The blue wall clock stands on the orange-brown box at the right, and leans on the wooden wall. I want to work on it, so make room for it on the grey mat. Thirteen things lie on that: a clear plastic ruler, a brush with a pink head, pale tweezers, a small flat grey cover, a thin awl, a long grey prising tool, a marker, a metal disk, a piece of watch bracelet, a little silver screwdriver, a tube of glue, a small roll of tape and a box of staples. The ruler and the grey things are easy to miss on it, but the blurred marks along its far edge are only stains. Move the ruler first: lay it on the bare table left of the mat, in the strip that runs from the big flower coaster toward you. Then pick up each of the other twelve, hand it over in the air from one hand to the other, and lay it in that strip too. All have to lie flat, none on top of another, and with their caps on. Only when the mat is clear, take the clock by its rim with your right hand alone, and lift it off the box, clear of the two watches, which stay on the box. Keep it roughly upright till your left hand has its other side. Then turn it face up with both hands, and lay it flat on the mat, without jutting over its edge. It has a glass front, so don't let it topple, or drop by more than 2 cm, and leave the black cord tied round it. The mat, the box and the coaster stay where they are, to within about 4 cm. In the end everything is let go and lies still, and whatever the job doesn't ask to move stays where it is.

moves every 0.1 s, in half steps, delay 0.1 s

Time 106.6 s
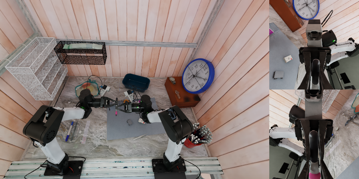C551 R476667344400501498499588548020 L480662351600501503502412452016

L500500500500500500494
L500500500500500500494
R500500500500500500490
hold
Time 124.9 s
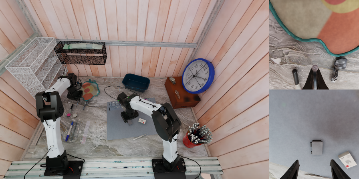C551 R499703340498600500587502550058 L395708385500600505600500502006

R508504486494496492500 L499540468482502499495
R505506491497498495500 L498534470484502499495
R503506497 L499532468484502499495
L499532468482502499495
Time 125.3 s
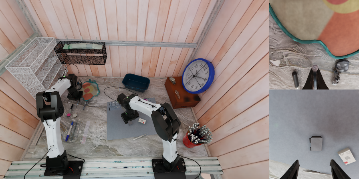C551 R500703339501600499586500551058 L395709385500600505600500501006

L499532466482502499495
L499528468484500499495
L499518475488500499495
L499508483492500500495
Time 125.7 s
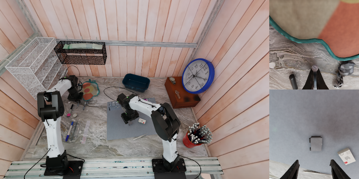C551 R500703339501600499586500551058 L395713382500600500600500501006

L498500491
L497500497
hold
hold
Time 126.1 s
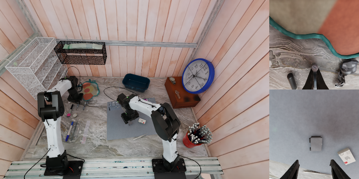C551 R500703339501600499586500551058 L395713381500600498600500500006

L497498503
L499496504
L499496504
L499496504
L501496504
L499496504
L499496504
R502514501 L501496504502500501514
R502528501 L499494504502500501511
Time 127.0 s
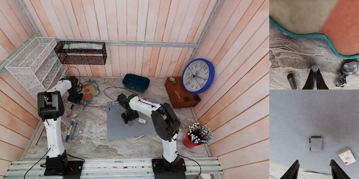C551 R500704339501600499586500551058 L395713381500600498600500501007

R502538501 L501494504502500501508
R501542502 L501492504
R498534506 L501486504
R495526509 L500480500
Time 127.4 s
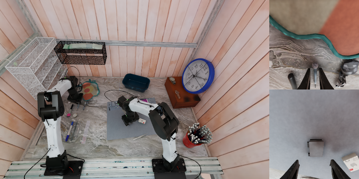C551 R501711338502600497586499551058 L395712382500600499600500501016

R495516511 L501462498
R495512509 L501452496
R498508506 L501446496
R499506504 L502448494
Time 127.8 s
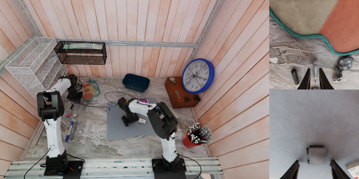C551 R501713338501600498586500551058 L394708383500600499600500501016

R501504504 L503454490
R501504504 L503458490
R501502502 L502460492
R501504502 L502462492
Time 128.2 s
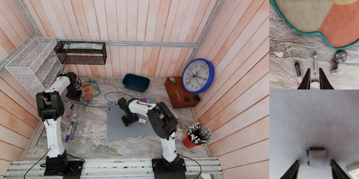C551 R500714338501600498586500551058 L395704382500600498600500501016

R501504502 L502462494
R501504502 L502460494
R502504501 L501462496
R502504501 L501468496
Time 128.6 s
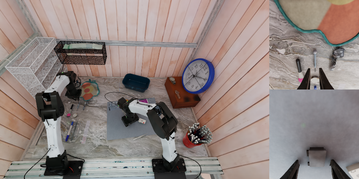C551 R500714338501600498586500551058 L395701382500600497600500501016

R502504501 L502474494
R502504499 L502480494
R502504499 L501480496
R501504498 L501480496
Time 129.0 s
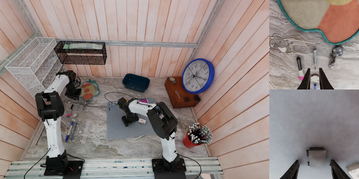C551 R500714338501600498586500551058 L395701382500600497600500501016

R501504498 L501480496
R501504498 L501482498
R501504498 L500482500
R501504498 L500484500
